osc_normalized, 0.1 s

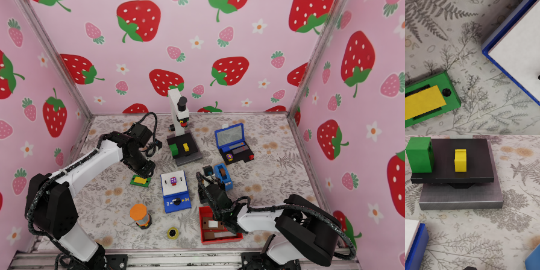R 280 -81 103, 88 29 -37, 32 -95 2, 41. L 307 155 123, 14 -10 -98, -58 -81 0, 42. Camera -141 -67 884, 64 -1 -77, -2 -100 -1

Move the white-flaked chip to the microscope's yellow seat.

[-0.026, 0.077, -0.017, 0.000, 0.004, -0.005, 0.11, 0.000, 0.000, 0.000, 0.000, 0.000, 0.000, 0.12]
